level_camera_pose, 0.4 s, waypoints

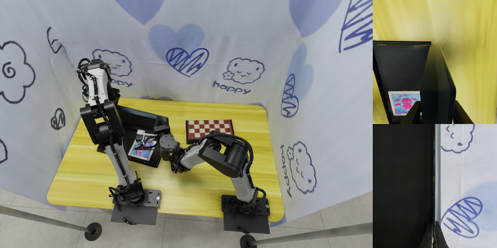R -110 716 498, -30 -3 95, 0 -100 -3, 2. L -332 727 567, -7 100 6, 25 -4 97, 37. Camera 889, 2 83 55, 100 -2 0
R473679374470497595500400497002 L417682392493600506525496597037

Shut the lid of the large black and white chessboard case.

R473679374470497595500400497000 L417682391493600506525496597018
